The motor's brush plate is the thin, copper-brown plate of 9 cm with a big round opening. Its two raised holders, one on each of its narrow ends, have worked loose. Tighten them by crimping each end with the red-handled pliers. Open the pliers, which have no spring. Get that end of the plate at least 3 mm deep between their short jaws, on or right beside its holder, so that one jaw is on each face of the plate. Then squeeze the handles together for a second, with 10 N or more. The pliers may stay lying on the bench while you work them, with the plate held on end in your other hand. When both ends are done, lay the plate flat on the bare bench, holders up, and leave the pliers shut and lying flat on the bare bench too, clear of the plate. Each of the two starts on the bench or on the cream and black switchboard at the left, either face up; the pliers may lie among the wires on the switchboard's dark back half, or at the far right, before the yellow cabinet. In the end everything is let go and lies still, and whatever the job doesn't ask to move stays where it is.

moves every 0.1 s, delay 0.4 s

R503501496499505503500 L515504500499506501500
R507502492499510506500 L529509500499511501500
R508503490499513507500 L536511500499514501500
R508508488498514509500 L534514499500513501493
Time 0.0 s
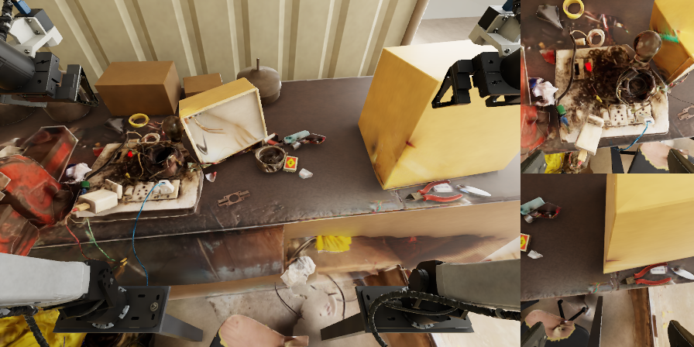C551 R592565342501588548600498501093 L415567344501588548600499499093

R505511487498514510500 L532515500501512502493
R505513486499515510500 L534519500502513502500
R501507490500511508500 L522511502503509501500
R502507493501511507500 L521511503503508501491
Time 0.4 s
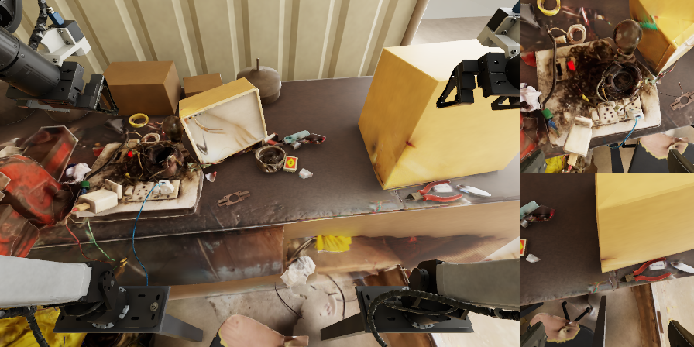C551 R595566341503588547600501493093 L424571344507590544599499487092

R503507495502512508500 L524512505504509501491
R506512493501515509500 L532519503502513501495
R504507495502511507500 L523513502502509501500
R503507497502511507492 L522512504503509500492
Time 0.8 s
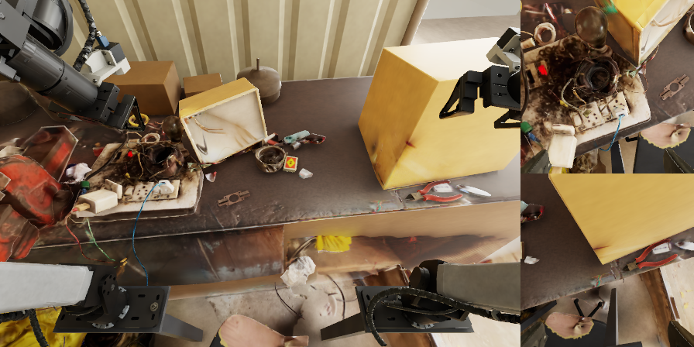C551 R597571337502590543598508479093 L434578344512591540596499472085

R504508497502512507492 L526515505503511501492
R506513496501514508495 L532523504502514501495
R504508497502511506500 L524516504502510501500
R504508499502511507494 L523517506502510501492
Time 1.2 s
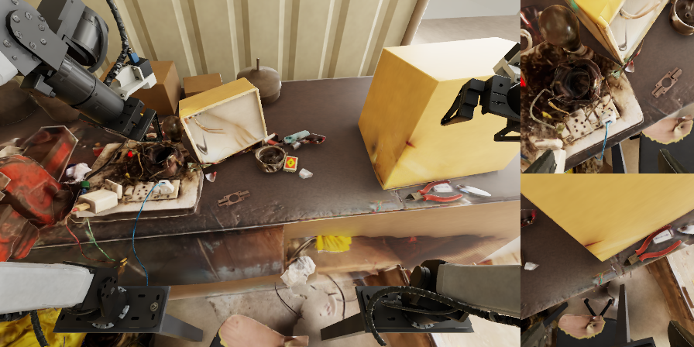C551 R599575335502591541594513468093 L442584343516592537592500462079

R505508499502512507494 L526519506502512501492
R507512498501514508500 L532526505501515501495
R504509499501511506500 L524520504500511501500
R504509500502511507493 L524519505501511501492
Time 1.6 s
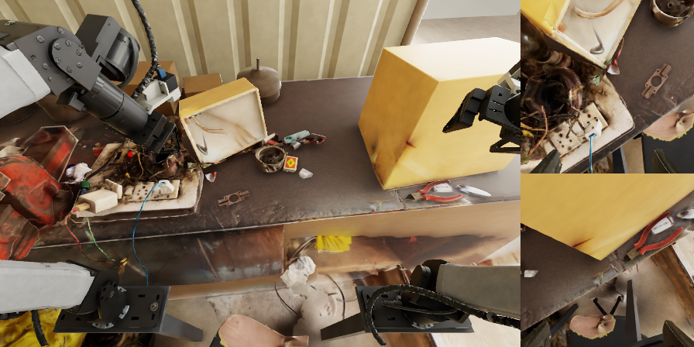C551 R601580334501592539588518456085 L451591343520592535587500450069

R505511501502513507493 L527519505502513500492
R507515500501515508500 L534526503501516501495
R504509500501511506500 L525521503500512501500
R505509502501511506494 L526521504500512500491
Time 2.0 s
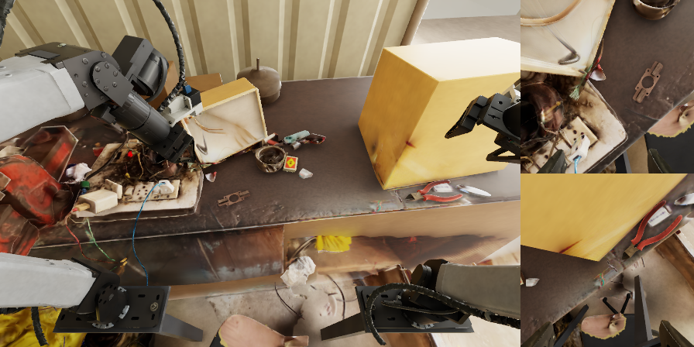C551 R604584334500593538581522446079 L459599343522593531580501440062

R506512503501512507494 L528521504501513499491
R508518502499515509500 L533527502500516500495
R506514502499512507500 L527521500499513500500
R506514504500512507493 L526521501500513499490
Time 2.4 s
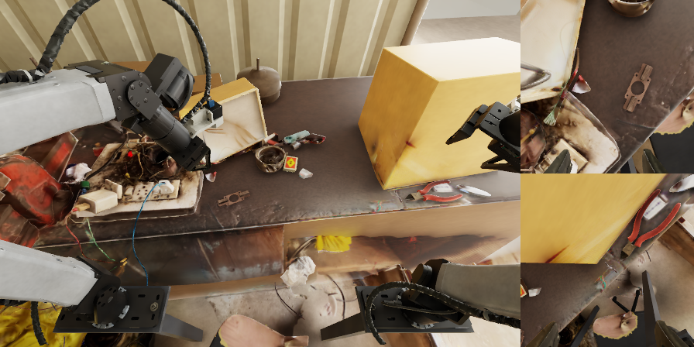C551 R606588333500593537573526436073 L468606344524593527572502430054

R506514505500513507493 L528523502500514499490
R509519504499515508500 L533530501499516499494
R506514504499511507500 L526524499499513499500
R507514504499512507493 L523524500499513499500
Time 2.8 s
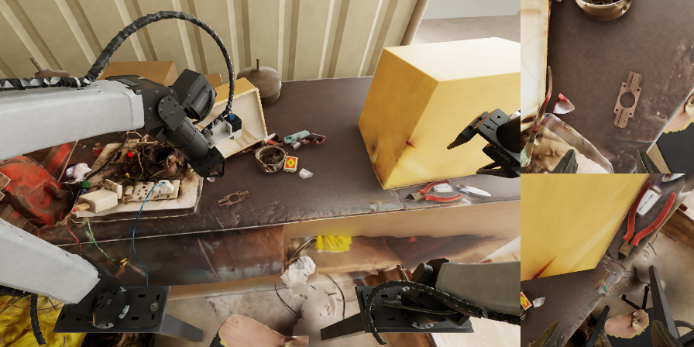C551 R608593334499593536563528428067 L476614344526594522563502422045

R507515505500513507493 L523525501500514499500
R509520505499515508500 L527534500499517499500
R511526506498518510493 L522526499499514499500
R514528508498521511493 L514512500500509498500
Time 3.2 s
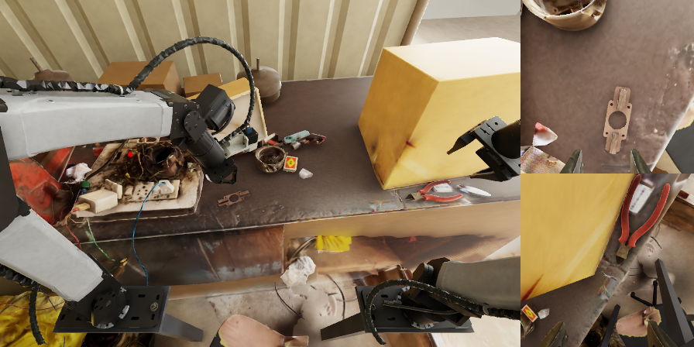C551 R611598334498594534552530420061 L483623344527595518552501415038

R516531509497524512489 L508500501501505498500
R516531510497525512493 L506498500500503498500
R516532510497525511489 L505498499500503498500
R515533510498525511492 L504499499
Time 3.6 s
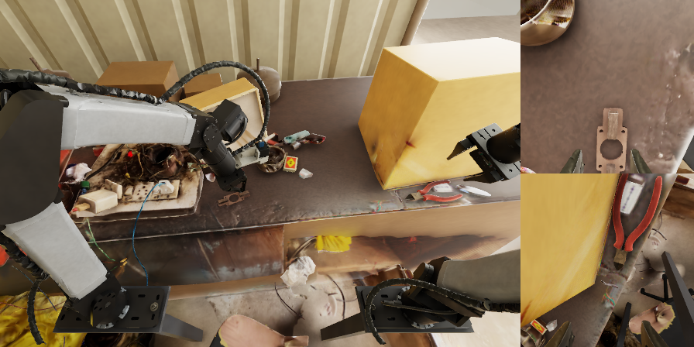C551 R614604336496595532538531413051 L489632344528595512542500409038

R514532508498524510493 L504499499
R512529507498522509500 L503499499
R510524506498519508500
R506515504499513506500
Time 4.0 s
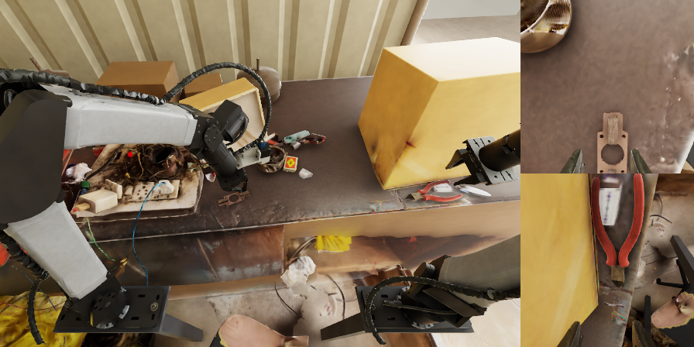C551 R619615339493596528514529405038 L489632345529595513540500408038

R503513501499511505500
R501513499499510505500
R500515498498509505500
R500515498498509505500
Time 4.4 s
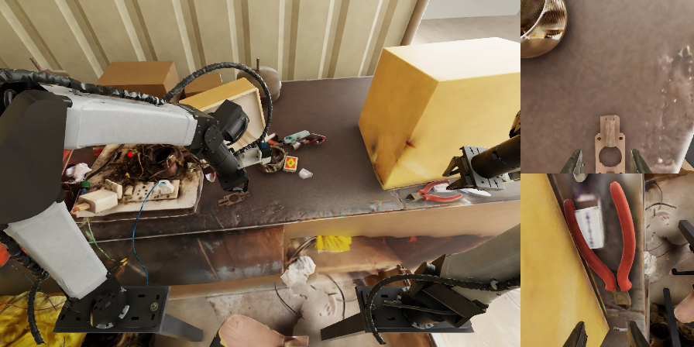C551 R623624341491596527493526404034 L490632344530595512538500407037

R500513498498508505500
R500512498498508504500
R500512497498507504500
R499512496498506504500
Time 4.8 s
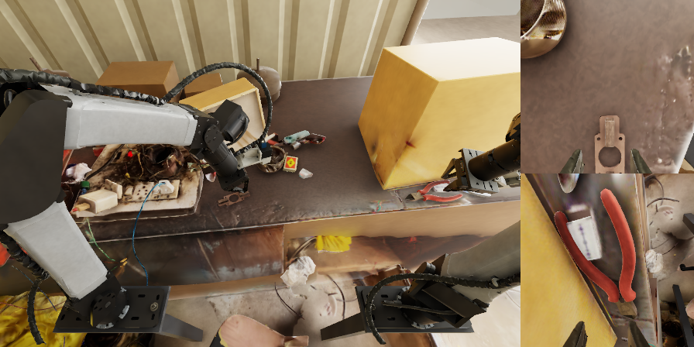C551 R624627342491596527484526405034 L490632344530595512538499407037

R498509496498505504500
R498507496498504503500
R498505496498503503500
R497505496498502503500
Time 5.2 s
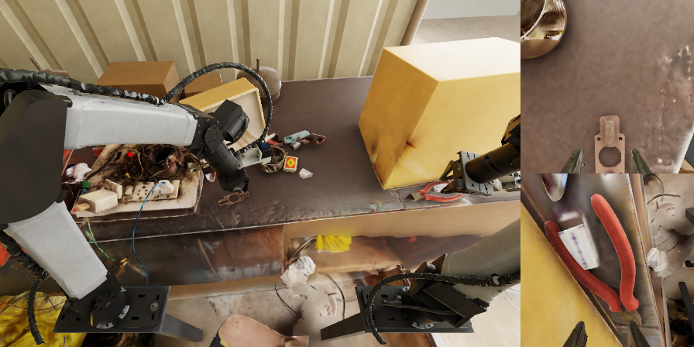C551 R625630342491596527478525406034 L490632344530594512538499407037

R497505495498501503500
R497504495498501503500
R497504495498501503500
R497502496
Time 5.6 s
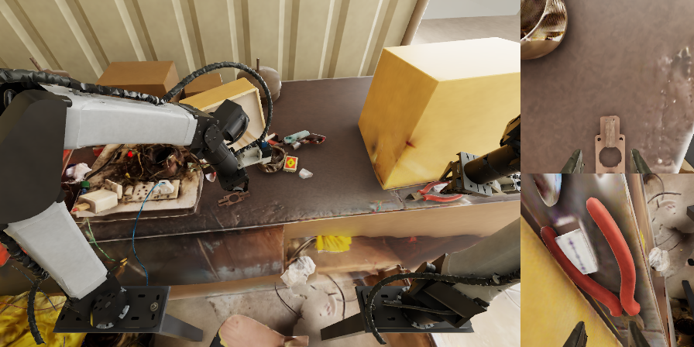C551 R625631342491596528475525406034 L490632344531594512538500407037

R497502497
R498501498
hold
hold
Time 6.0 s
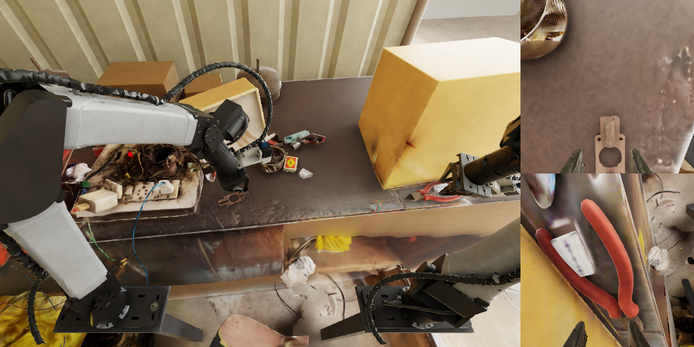C551 R625632342491596527474524407034 L490632344531594512538500407037

hold
hold
hold
R501507498501500499494 L501507500500499500492
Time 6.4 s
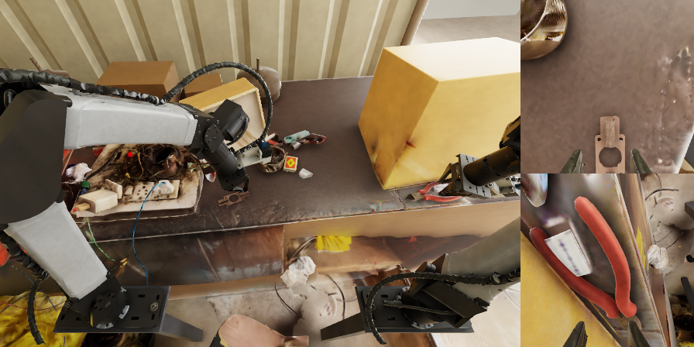C551 R625632342489596527473523406034 L490632344531594512538500407037

R501512496501500499494 L502512499500499500492
R501515496 L503516499
R504512500 L502517498
R506509503503499498500 L500516497
R505507504503499498500 L498515498
R505507505502499498500 L497514498
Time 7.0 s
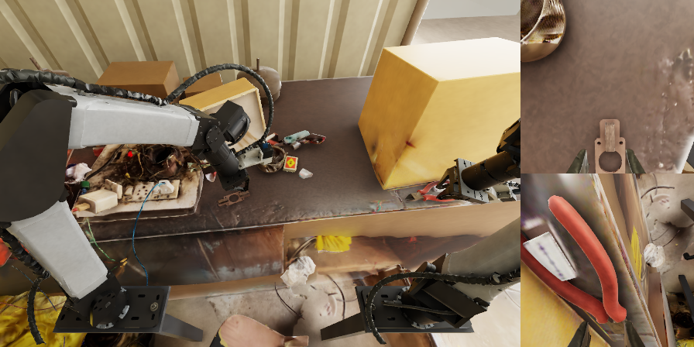C551 R623635339488596525472521406028 L491633345531594512537500407030

R503505505502498497500 L497512498
R503506505502498497500 L496513497
R502506504502498498500 L496514497
R503505504502498498500 L496513497
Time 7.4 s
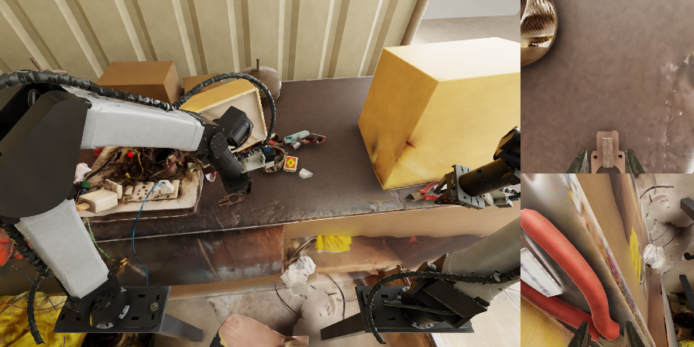C551 R624639338488596525471521407028 L493636344531594512537500407030

R503503504502498498500 L496510497
R503500504502498498500 L496507497
R503500504502498498500 L496506497
R503501504502498498500 L495506497
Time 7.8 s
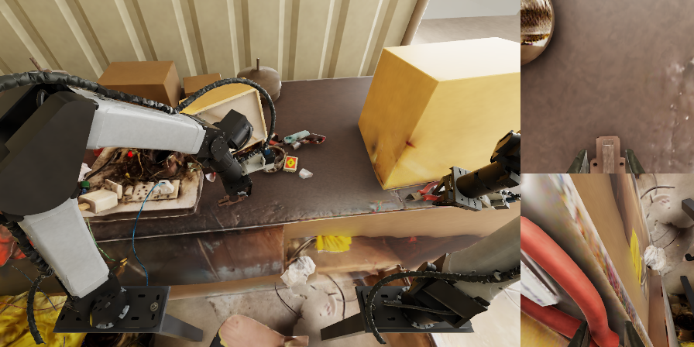C551 R624641338488596525471521407028 L493638345531594512537500407030

R503501504502498498500 L495506496
R502501504502498498500 L496505497
R502500504501498498500 L498502499
R503501504
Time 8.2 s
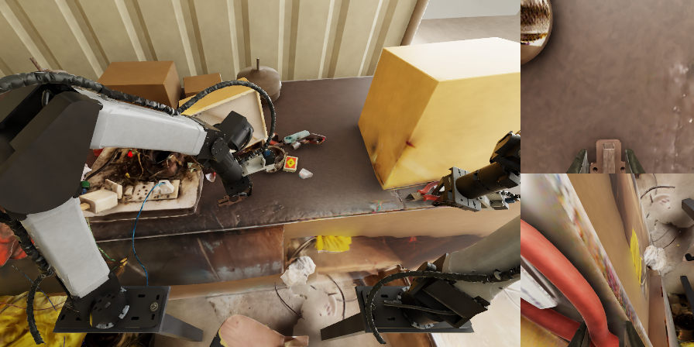C551 R624641338488596525471521407028 L493639345532594513537500407030

R503500504
R503500504
R503500504
R503501504
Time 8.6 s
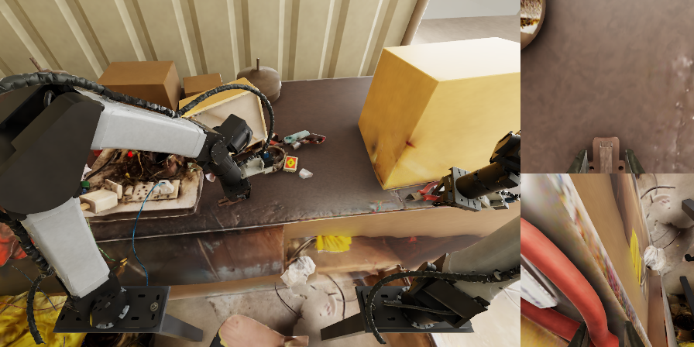C551 R624641338488596525472521406028 L492641344530594512538499408030

R503500504
R503500504501499498473 L499500499500500500470
R503500504501499498473 L499500499500500500470
R501500503501500498488 L500500500500500500488
R500500501500500499488 L500500500500500500492
R501500501500500499488 L500500500500500500492
L500500500500500500492
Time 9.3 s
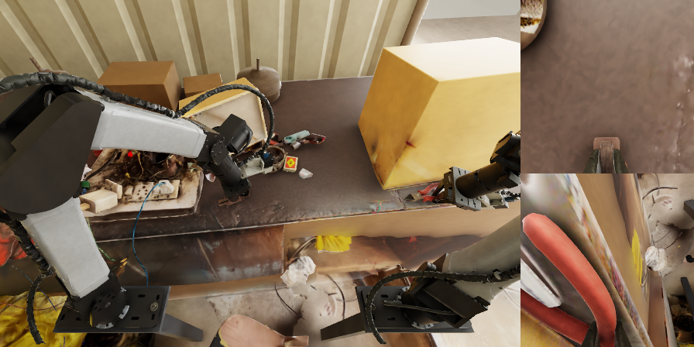C551 R624641339488596527472522407013 L492641344530594512539500408010

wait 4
R502493500
R501486500
R501479500
R501472500
R502465502
R501460503
R497460501503498499490
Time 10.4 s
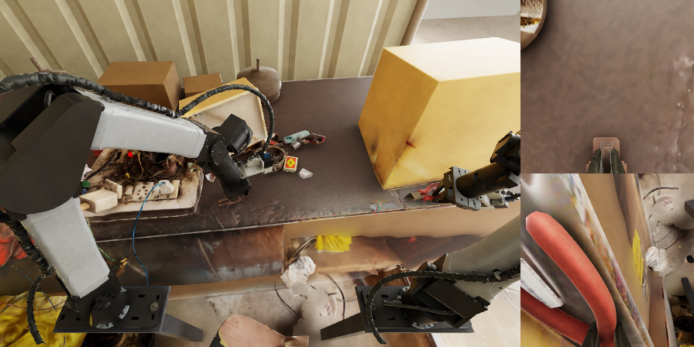C551 R624641339488596526472522407013 L492641344530594512539500408008

R492463497503497499490
R483466491503494498490
R477469486503492498490
R467473480502488498490
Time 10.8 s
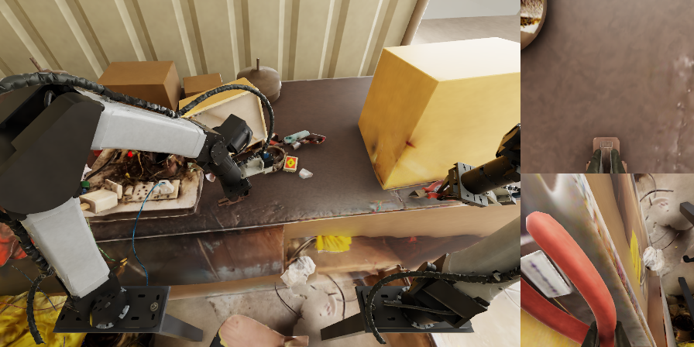C551 R625636339489596525472521406013 L492641344530594512539500408008

R460478475502485498490
R468483481501488499490
R467485481501487499490
R466487482501485498490
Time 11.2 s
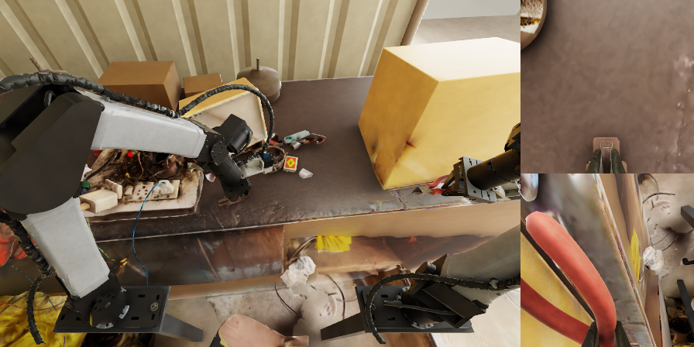C551 R622629337491596527477524406013 L492641344530594512539500408008

R461488480501484498490
R458487480502482498490
R457489480502482498490
R460491482501483499490
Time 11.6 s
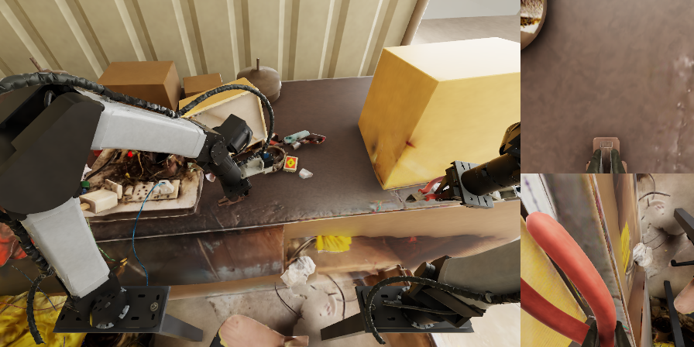C551 R613626331490596526490525404013 L492641344530594512539500408008

R458492484501482499490
R457493486500481499490
R463494488501483499490
R463494491500483499490
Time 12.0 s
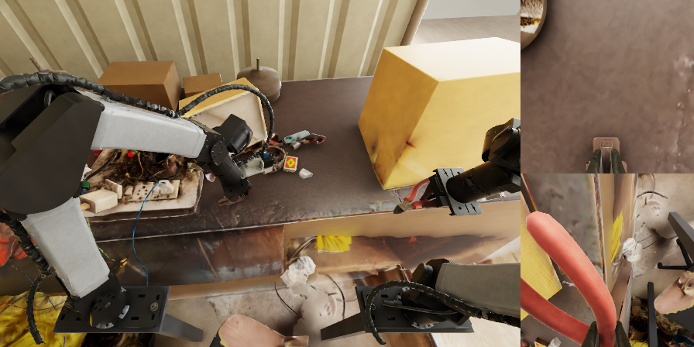C551 R600625325489596525508526404013 L492641344530594512539500408008

R461495494501482499490
R468495496500486500490
R468495499501486501490
R467495505501485500490
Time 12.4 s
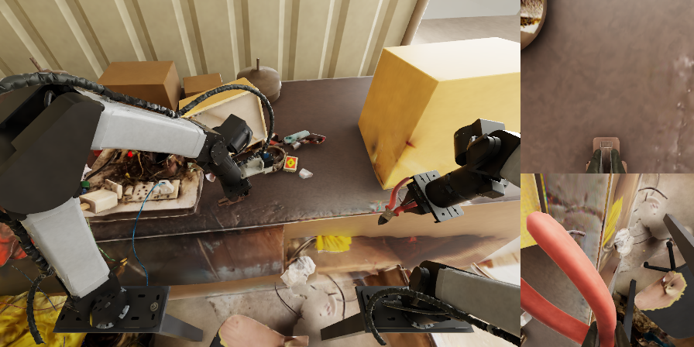C551 R588624322486596523529526408013 L492641344530594512539500408008

R460495511502480500490
R460494518502478500490
R465489527504479501490
R468485534506478501490
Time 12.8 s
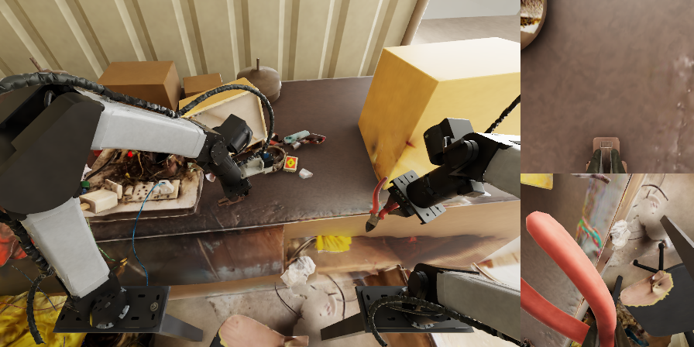C551 R577625321484597519548525416013 L492641344530594512539500408008

R470484536507477501490
R471485534506475501490
R473485533505473502490 L500493500
R474485533505472502490 L500486500
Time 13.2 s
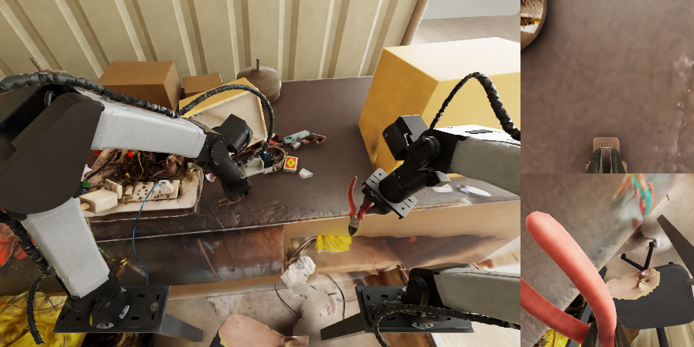C551 R565627325481598511567521429013 L492641344530594512539500408008

R475485532505472502490 L500480500
R475485530504471503490 L500473500
R476485527503470503490 L502467502
R478484525502470503490 L503464504
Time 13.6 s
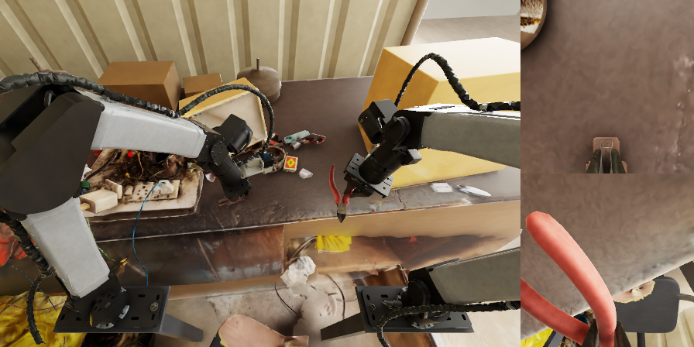C551 R557626335480598509582522448013 L492641344530595512539500408008

R479484523501470503490 L508463503502501498492
R480484522501470503490 L512464501501502499492
R481484519500471503490 L525469497501504499492
R483485515500472503490 L535474495501505499492
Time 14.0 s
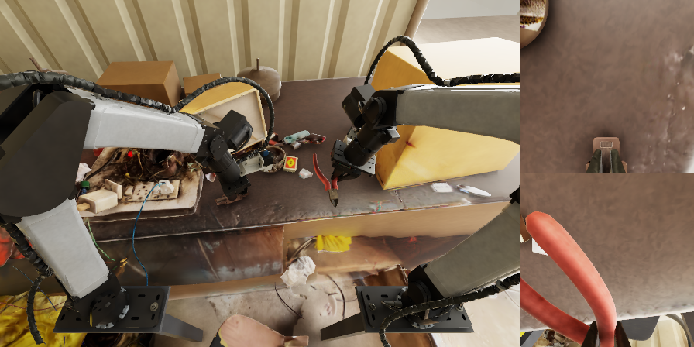C551 R551626347479597507593522472013 L491637343529595511539499408008

R485485508499477503490 L532483494500504500492
R486485506499479503490 L533493495499503501492
R487485505498479503490 L533500495498502502492
R486485507498479504490 L538501496499502502492
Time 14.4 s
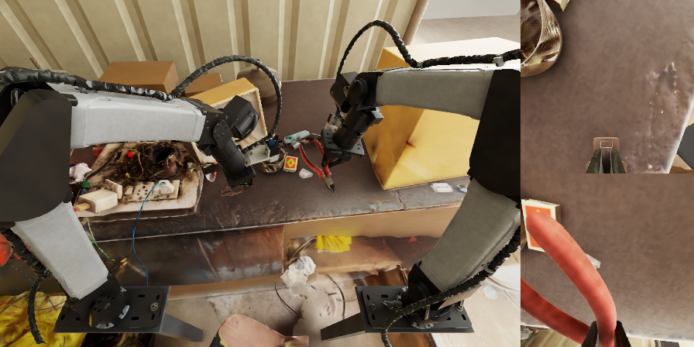C551 R546625357478598503598522498013 L497628344531594512536500407008

R486485508498479504490 L542500496499503501492
R485485507498479504490 L543499496500503501492
R485484505498479503490 L541500497500503501492
R485484503498479503490 L540502496500503501492
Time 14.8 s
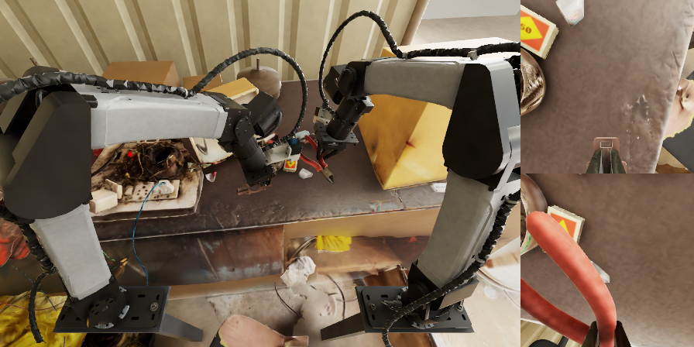C551 R544624363478598500596521518013 L509626342532594510530500405008

R485484503498479503490 L540504496499503501492
R487485502497480503490 L539505496499503501492
R486485501497480503490 L540506496499503501492
R485485499497480503490 L539507495499503501492
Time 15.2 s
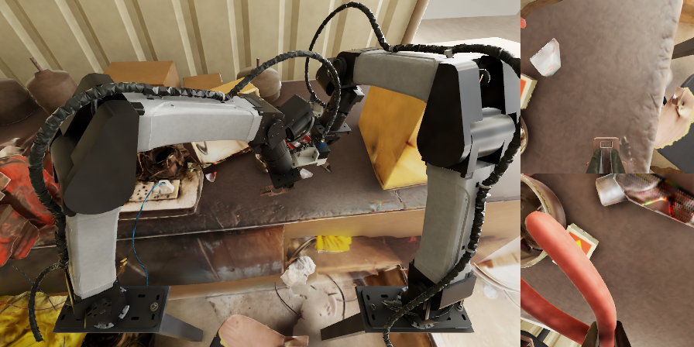C551 R541623370479598497591521536013 L524626340532594508524500403008

R485485496496481503490 L536507495499503502492
R488485492496485503490 L524507496
R492487488495490502490 L516509497499502502492
R496488485495494502490 L511510498
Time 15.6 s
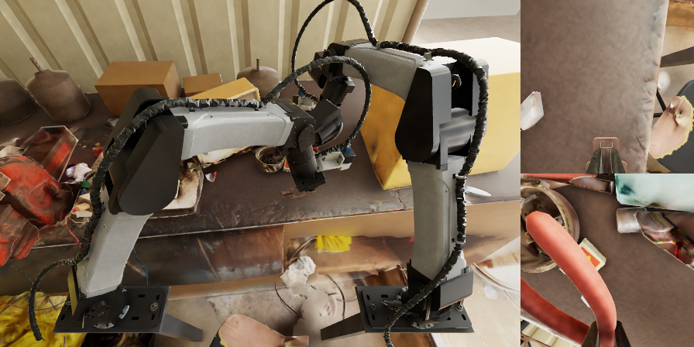C551 R537622375479598495583520553013 L538628339533594506519500402008

R496488486495497502490 L512511499500501502492
R496489488496498503490 L513510499
R495488489496498503490 L511509498500502501492
R495490491497499503490 L509506499
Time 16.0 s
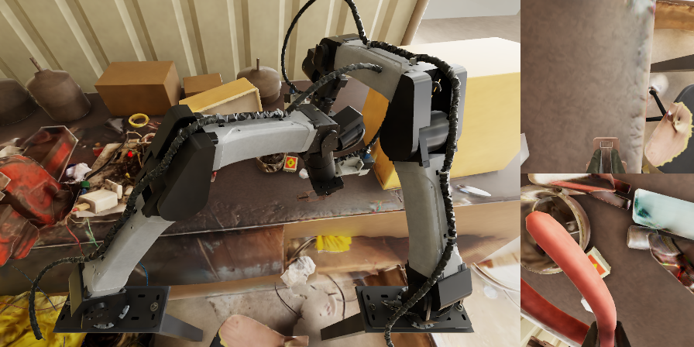C551 R535621377480598493575520563013 L547631337533594505516499401008

R495491493498499503490 L508505500
R497496494 L508505500
R499497497 L509506499500501500492
R500497499 L507506498
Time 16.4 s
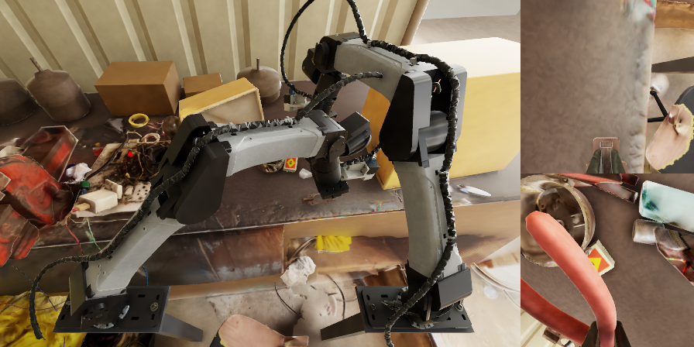C551 R535620375480598491574521564013 L551634337532595504514499401008

R501497500 L505504499
R501497500 L503502500
R501498501 L502500501
R501498501 L502500501
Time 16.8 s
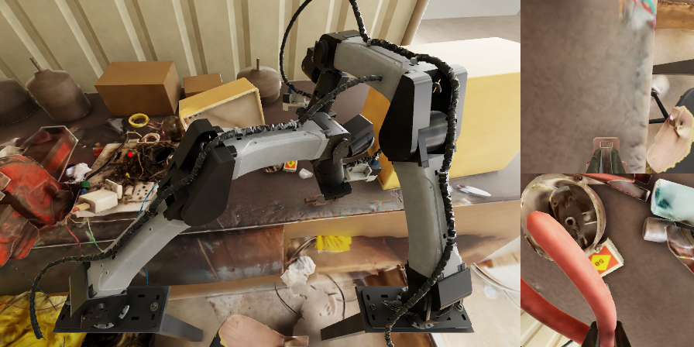C551 R534619374478597488573524564013 L553636337532595504513500401008

R501498500
R501498500
R501498500
R501497501
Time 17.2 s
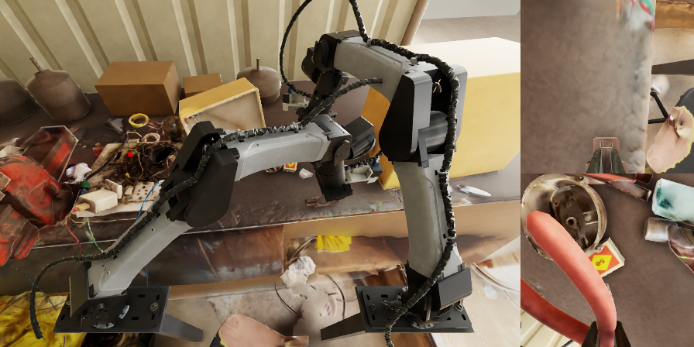C551 R534619374478597488573524564013 L553637336532595504513499401008

R500496502
R500496502
R500497502
R500498502
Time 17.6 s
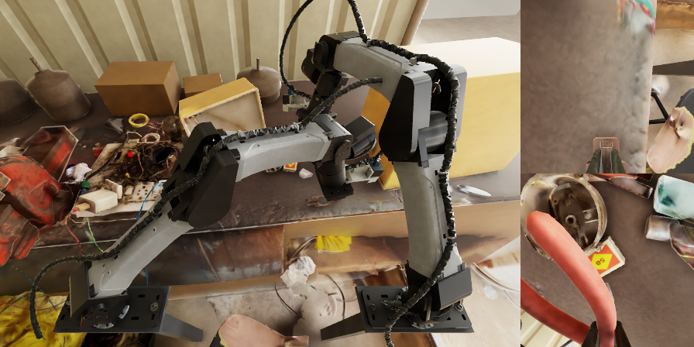C551 R534619373478597487573525564013 L554637337532595504513499401008

hold
hold
L500504500
L500509500
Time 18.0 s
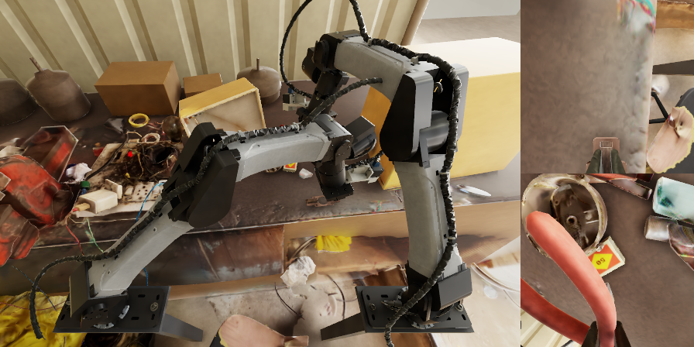C551 R534619373478597488573524564013 L554637337532595504513499401008

L500513500
L500518500
L499515500
L500511500
L500507500500501500522
L500506500500501500522
L499506500500500500517
L499505500
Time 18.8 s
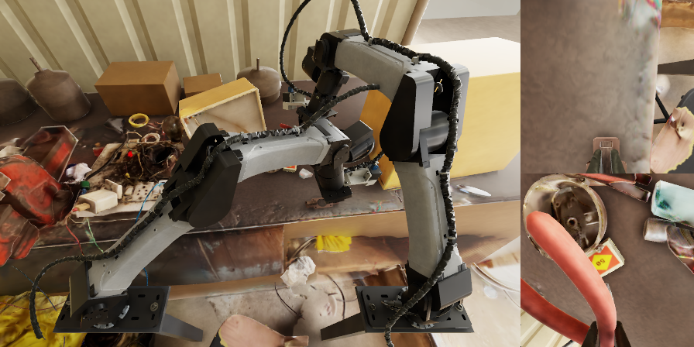C551 R533618374478597489573524564013 L554640336532595504513499401008

L499505499
hold
L500492500
L500485500
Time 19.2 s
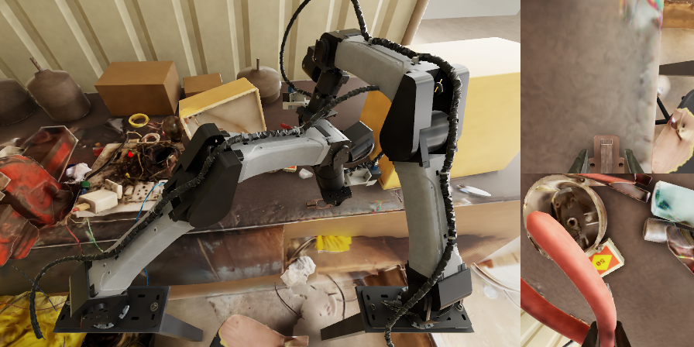C551 R533618374478597489573524564013 L554640337532595504513500401029

L500478500
L501472500
L500469500
L498472499
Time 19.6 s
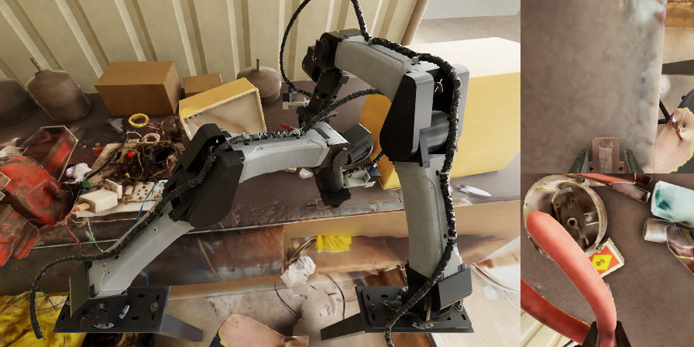C551 R533618374478597489573524564013 L554641336532595504513499401029

L492475497499501501500
L488476495499502500500
L476479492499503499500
L468471490499504495500
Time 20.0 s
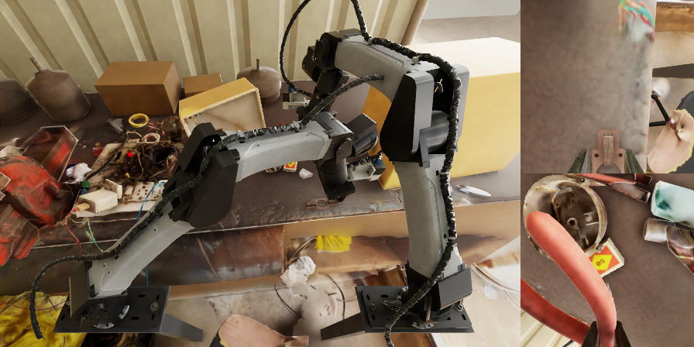C551 R533618374478597489573524564013 L555634337534594505513500401029

L466461492502504488500
L470455499504504482500
L476460504505504482500
R493502489499496497490 L478468503505505482500
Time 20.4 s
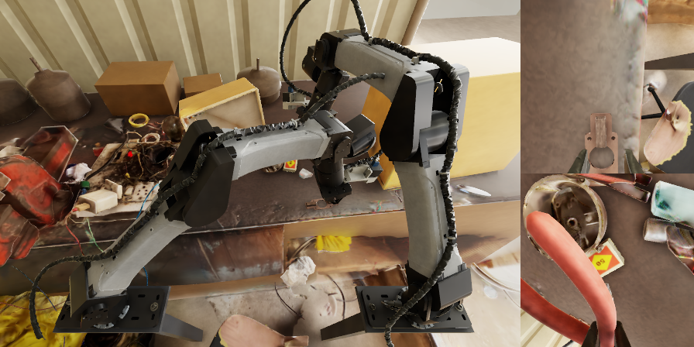C551 R533618374478597489573524564013 L549635334528596501512497401029

R486502478499491495490 L476475500504506483500
R479503468498487493490 L469479495503506484500
R483501472498488494490 L482476500504505486500
R483504473498488494490 L484474501504505485500
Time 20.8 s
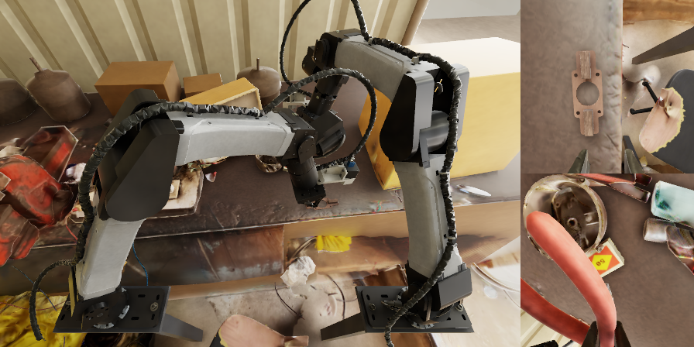C551 R533618374478597489573524564013 L535629330535594500510496401029

R484509471497488493490 L482475499505506485500
R482515466496487492490 L469480494503506486500
R485512471497489493490 L477479497503505487500
R482514472496487494490 L479478498504505486500
